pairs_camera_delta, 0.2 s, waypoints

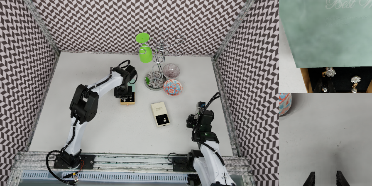R 308 135 957, 11 -25 96, 98 17 -7, 30. L -95 30 1043, -2 49 87, 100 1 2, 9. Camera 962, 2 -48 -88

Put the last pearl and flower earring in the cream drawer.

R: position x=+0 y=+0 z=+0 | L: position x=+1 y=+0 z=+2 rotation rx=+0.1 ry=+0.1 rz=+0.0 grip=-9
